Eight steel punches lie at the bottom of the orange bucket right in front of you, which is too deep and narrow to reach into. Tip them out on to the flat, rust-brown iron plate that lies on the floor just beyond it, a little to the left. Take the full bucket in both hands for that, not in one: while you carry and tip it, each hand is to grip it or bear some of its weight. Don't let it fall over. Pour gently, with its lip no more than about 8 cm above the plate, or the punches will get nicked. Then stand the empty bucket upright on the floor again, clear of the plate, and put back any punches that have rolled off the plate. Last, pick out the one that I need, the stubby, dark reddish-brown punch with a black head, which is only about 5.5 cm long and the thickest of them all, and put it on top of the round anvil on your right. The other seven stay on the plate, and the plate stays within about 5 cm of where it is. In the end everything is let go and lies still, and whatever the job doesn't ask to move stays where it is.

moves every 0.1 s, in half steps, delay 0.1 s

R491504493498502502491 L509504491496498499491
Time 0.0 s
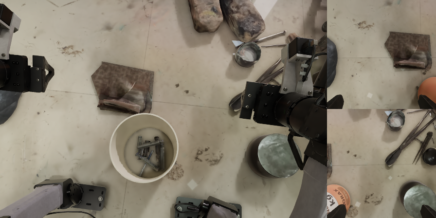C574 R555610290504589546599502487092 L428611307505588547599501488092

R482508487495504505491 L516508484493496497491
R459516472490508512474 L533516461485492492474
R439522455484512516478 L548526440478488487478
R444520450484514516489 L539524438478486489489
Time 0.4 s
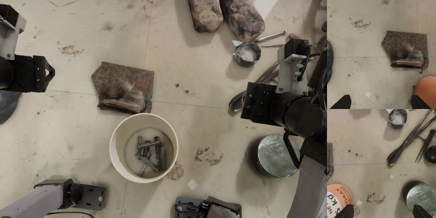C574 R552612290502590544599504486068 L432612306507589544599498488069

R443518440485518518484 L540522427478482487484
R438520436485520518484 L541520423478480487484
R427526430481520521492 L552526413474480486491
R447518443484518516500 L534520430480482489500
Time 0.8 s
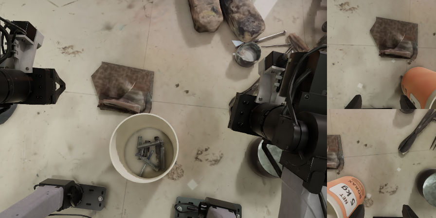C574 R542615284496592538598512481047 L441616298512593536599490493048

R451518443485520518500 L532522431478480489500
R447522441485520520500 L536524428478480487500
R431528431483520523500 L549528418475480483500
R449518443487516518500 L533518434480484487500
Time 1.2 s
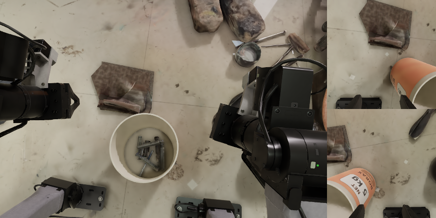C574 R533619278491594533595518474047 L448619289515595528599484499048

R449516443485518520500 L535518434478480485500
R443520444481520523500 L542520429473480484500
R428528434478518526500 L552528417469482482500
R423528431472520528500 L556526413465480483500
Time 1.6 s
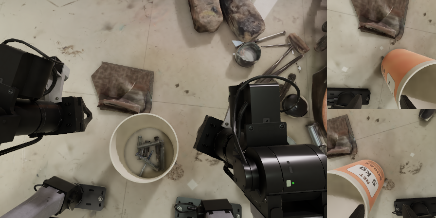C574 R525622272486595528592523467047 L455623281519596521597479507048

R430524434470522527500 L549524418463478483500
R440520438469522525500 L543520425464478487500
R458514450475520520500 L526514442470482490500
R465510453478518515500 L523510448475484492500
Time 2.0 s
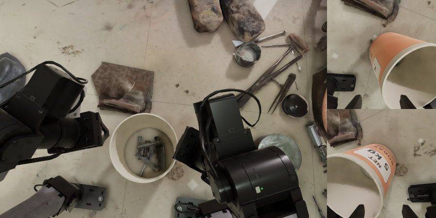C574 R515626265478596519586528458047 L464626272525596509595473515048

R469508456480514513500 L517510453475486494500
R469508456480510513500 L517510453477488495500
R476508459479510511500 L514508458477492497500
R478506463481508511500 L511508462479492497500
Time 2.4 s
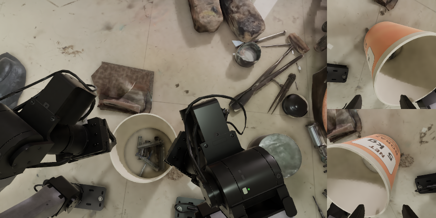C574 R510628262474596514582529451047 L468628267528596503593472522048

R481506466483506509500 L507508467482492499500
R483506468485504508500 L507510467482494499500
R483506468485504508500 L507508469484496498500
R481506468485504508500 L507508469484496498500
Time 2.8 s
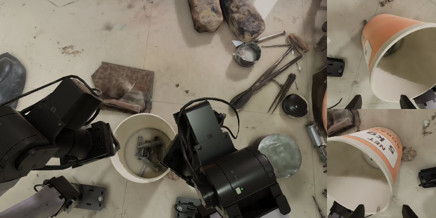C574 R508629259472595510580529448047 L470629265529596498592472526048

R484502472487502506500 L504506473486496500500
R489500477491502505500 L501504478488496500500
R493500481493502505500 L499504482490498501500
R495500482493500505500 L497504482490498501500
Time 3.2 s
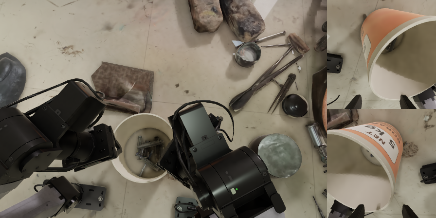C574 R506630258471595508579528446047 L471629263529595496592473528048

R495500482493500505500 L498504484490500501500
R495500482493500505500 L498504484490500501500
R498500484494500503500 L498502486492500501500
R500500486 L497502490494500501500
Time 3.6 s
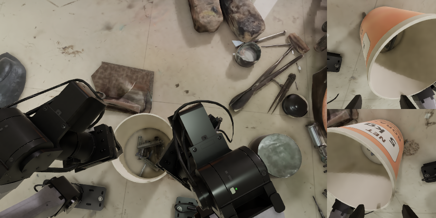C574 R505630257470595507578529445047 L471629262530595495592472529048

R501498490 L495502491
R501500492 L495502493
R503500493 L495502495
R503500495 L495500497
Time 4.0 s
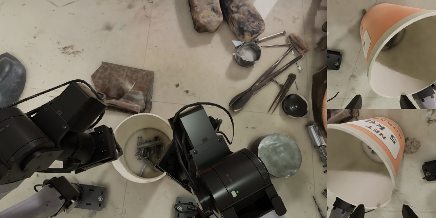C574 R505629257468595506578530445047 L471629261530595493592473529048

R503500495
hold
hold
hold
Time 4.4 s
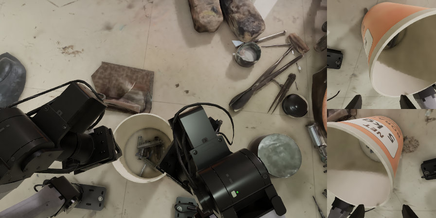C574 R505630256469595505578529444047 L471629261530595492592474530048

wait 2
R498506500496500501494 L502506498496500501494
R497514496492498501494 L501514496492500501494
R495530491480498501490 L502530490481502505490
R492548485470496500493 L506544483473504506493
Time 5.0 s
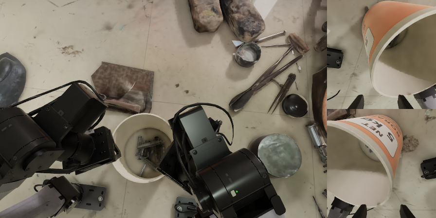C574 R505630255469595504578528444040 L471631260529595490592475530041

R489558483460494500494 L505554481465506509493
R489556483458494500500 L505550481465506507500
R490546487464494501500 L506540485470506504500
R492536487468496503500 L504530487474506504500
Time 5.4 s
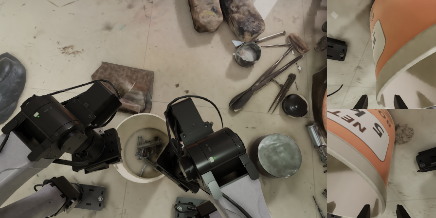C574 R504639253470594485579516441033 L471639257522594473594487533033

R494530487472496502500 L502524488476504504500
R496526488474496500500 L502520490478504503500
R496522488478496499500 L501516490482504503500
R496520488478498499491 L499514490484504502491
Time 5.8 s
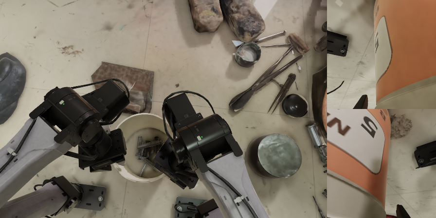C574 R503643252470592474580509441033 L472643256519590462594494533033

R498520486478498499491 L498514488484502504491
R498518486480498499495 L496512488486502504495
R500516488482498499494 L497510490488502504494
R500514488484498498494 L499508490490502503494
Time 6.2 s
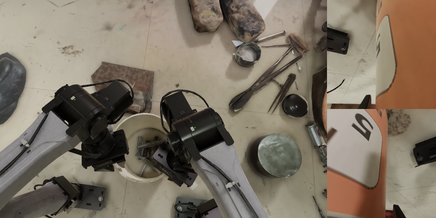C574 R502645251471590468580505441023 L472646255517589457595497532024

R501512490486498498495 L499506492490502503494
R501510490486500498500 L499506492492502503500
R501508490488500498482 L499504492492502501482
R501506492490500498483 L497502492494502501483
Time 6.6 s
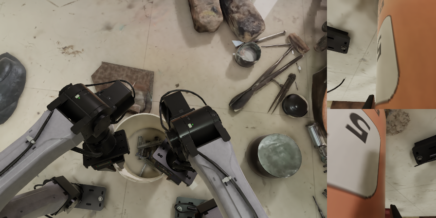C574 R502646250471589466580503440012 L472647255516588455594499533012

R502506490490498498495 L497502492494504501494
R503506492490498498495 L495502493496504501494
R503506492490498498495 L497502492496504501494
R503506492492498497495 L495502493496504501494
R502504490492498497495 L495500493
R503504492492498497495 L495500493
R503506492492498497495 L497500492496504501494
R503506492492498497495 L497500492
R503506492492498497495 L495500493
R503506492492498497495 L495500493
R503506492492498497495 L495500493
R503500495495498497495 L495496497500504500494
R504494499499498496495 L498490500504504499494
R505480509512498496495 L498476510514504500494
R507466521521498495495 L499460522526502498494
R506452542535500491495 L499446545538504496494
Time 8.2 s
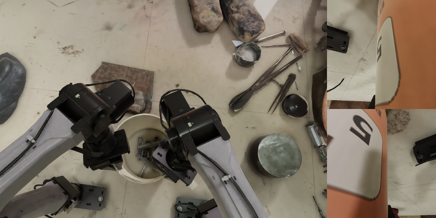C574 R502646251471589465580503439006 L472647255517588455594499533007

R503436562547500491495 L498430567552506494494
R498436579551502492495 L491428586554508494494
R489442591552502494495 L484434597554510494494
R488454583544500498495 L483446587546510495494
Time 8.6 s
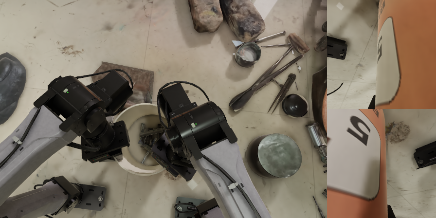C574 R503640257475594478577506437006 L473641262519592466595492531007

R483464589540502498495 L480452594542512496494
R482466596538502496495 L479456602540512496494
R481464602540504496495 L480454610542514496494
R482460608544504496495 L481450616546514495494
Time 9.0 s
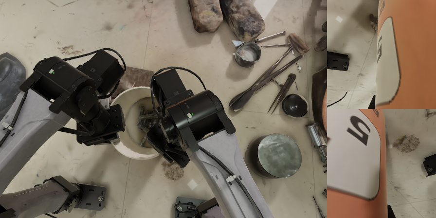C574 R500637267476596487575510435006 L471638273519595474596487526007

R482460610544506496495 L481450620546516495494
R484458608544504494495 L481448618546514493494
R482462612547504493495 L482452622549514493494
R482466614549504491495 L484454624551514490494
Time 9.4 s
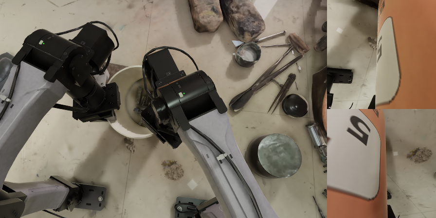C574 R497635278478597497572514432006 L469636286520596481597483519007

R488466611551504490495 L487456619553514490494
R492472621556504486495 L491464631561514487494
R495478628562506483495 L495468640568514484494
R498478624564504482495 L496468636568514484494
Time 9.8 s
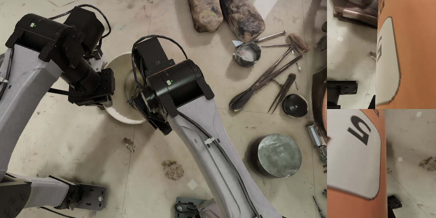C574 R494636287480598505569518430006 L465637296522597487597480514007

R499482632566506480495 L497472644572514483494
R502488633567508478495 L500478648572514481494
R502490625564508478495 L500480639568514482494
R501490631567508476495 L501480643572514481494
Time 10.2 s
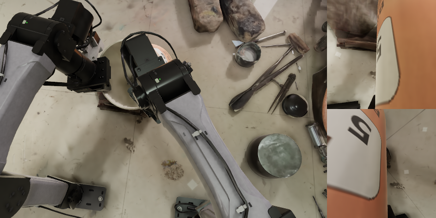C574 R491640297485597520568525431006 L463640308527596500596473507007

R502486639571510473495 L502474651576514479494
R504478633569510476495 L503466645574514481494
R505476641575510473495 L504462653580514478494
R505476645580512470495 L505462657585516475494
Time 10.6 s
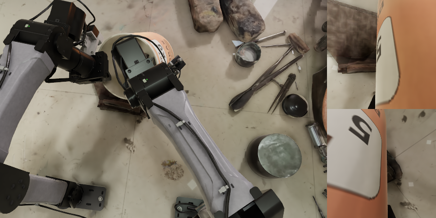C574 R489646307491594532568529433006 L461647318533594511594467500007

R509466628573510473495 L509452640578514478494
R507466626577512472495 L508450638584514477494
R509466626582512470495 L509450640587512475494
R507474626588512467495 L508458638595512472494
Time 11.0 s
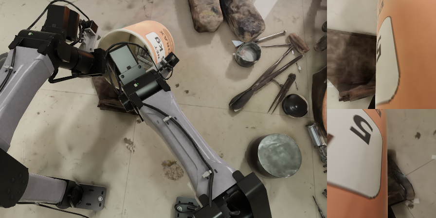C574 R488653315499589546570534437006 L460655327540588523591460492007

R505468629594512466495 L505450641599512471494
R502466623590512468495 L504448633597510471494
R498460611583512472495 L502442623591508474494
R503452601575512475495 L507434612584510477494
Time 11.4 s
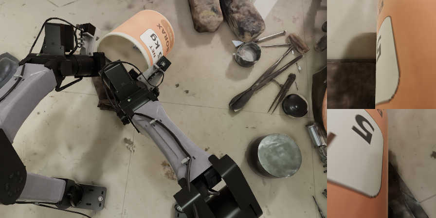C574 R486661323509575566574539445006 L459663336551575542586453481007

R508438584564512480495 L510420596572510483494
R509432575560514483495 L513414587566510484494
R508428568556514484495 L512412579564510484494
R510426565556514482495 L511412577564510484494
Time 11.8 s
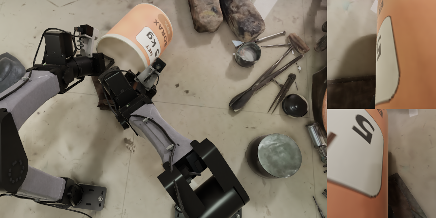C574 R485666328513565575576542451006 L458668342555567551583451474007

R511424563556514482495 L513410573562510485494
R511422561554514484495 L515408573560508485494
R511422559554514484495 L515406571560510485494
R513420559552516482495 L514406569560510485494
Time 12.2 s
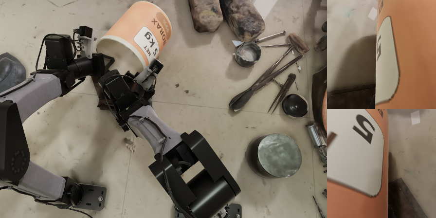C574 R484669331515559580578543454006 L457671344557561555582451470007

R514416553548516485495 L515402562556508486494
R517410548545516487495 L516396556553508488494
R519406544543516490495 L516392554551508488494
R518406542543516490495 L516392554549508491494
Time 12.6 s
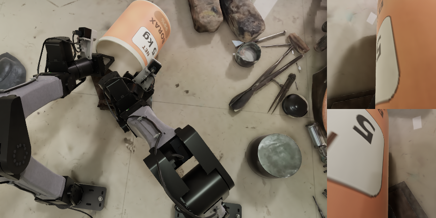C574 R484671333516555582579543456006 L456672346558558558581450469007

R516406542543516490495 L516392554549508491494
R518406542541516490495 L518392554549510491494
R518408542541518490495 L514394553549508491494
R516414538537516492495 L513400549546508493494
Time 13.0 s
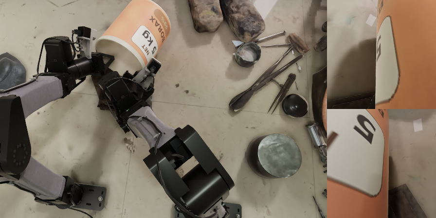C574 R484669333516553583580543457006 L457671347559556559580450467007

R513422532534516495495 L513408545542506494494
R512432529528514498495 L510420539536506497494
R509442523524512498495 L507432531532504497494
R509456517518510501495 L504446524526502498494
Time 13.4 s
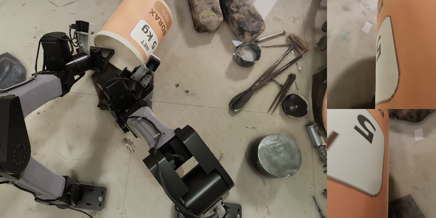C574 R484664336520545587580544459006 L458665350562549562578451461007

R506464513514508502495 L503456518522500501494
R506470511512508502495 L502460516518500501494
R505470509511508504495 L502462516518500501494
R505472509511508504495 L500462516518500501494
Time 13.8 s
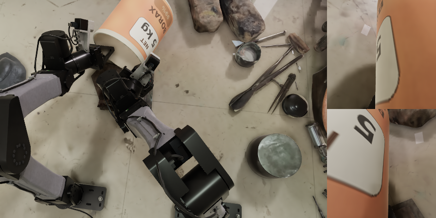C574 R485663337521542588580544460006 L458664351563547562577451460007

R505474509512508502495 L500464516520500501494
R505476509514508502495 L500468514522500501494
R503484508518508499495 L500476512526498498494
R503494506520508499495 L498486510528498496494
R502510502522506497495 L495502507530498496494
R506526497524506496495 L496518501532498495494
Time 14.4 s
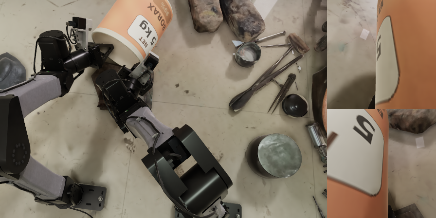C574 R484661338523537590581544462006 L457662352563542565576451457007

R505536495523506495495 L498528500531500493494
R503536493523504495495 L500530498531500491494
R503526493521504495495 L498518500533498491494
R503516493521502495495 L498506500535498491494
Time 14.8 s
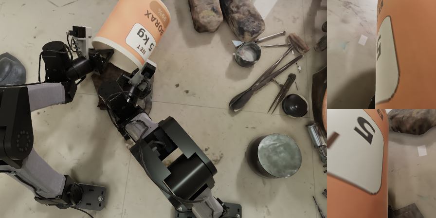C574 R484667337525527593583544465006 L457668351565535568574451454007

R501504496522502497495 L498494500535498493494
R501498496520502499495 L498486500534498495494
R499496496518500499495 L496484501532496495494
R499496496516498500495 L496484499530494496494
